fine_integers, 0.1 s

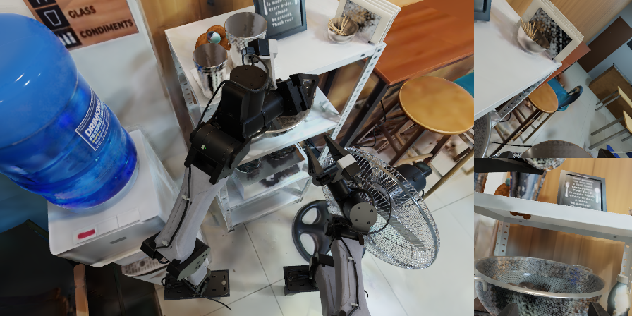R 268 -161 -111, 79 43 44, 40 -90 16, 52. L 318 -96 54, 65 -75 -14, -49 -55 67, 61. Camera -83 47 458, 50 0 -87, -5 -100 -2
26788,-16107,-11114,-14513,-5105,-24301,5225,31752,-9579,5417,18484,-995,11191,6142

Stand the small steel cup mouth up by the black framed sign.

30077,-18854,-11568,-16049,-3595,-24302,5132,34683,-10551,7644,17877,-2511,14178,5818
